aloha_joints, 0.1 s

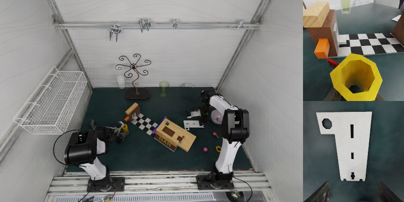R joints 1 116 89 -63 0 -89, 383 -304 57, 0 1 -100, 100 -2 -1, 78. L joints 10 95 15 47 50 25, 311 227 45, 65 -66 -37, -70 -71 3, 37. Camera -135 66 887, 64 -2 -76, -2 -100 1
[0.176, 1.664, 0.258, 0.812, 0.864, 0.439, 0.39, 0.009, 2.026, 1.560, -1.103, -0.006, -1.560, 0.82]

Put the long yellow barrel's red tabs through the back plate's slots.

[0.182, 1.662, 0.256, 0.827, 0.866, 0.446, 0.00, 0.009, 2.026, 1.560, -1.103, -0.006, -1.560, 0.83]
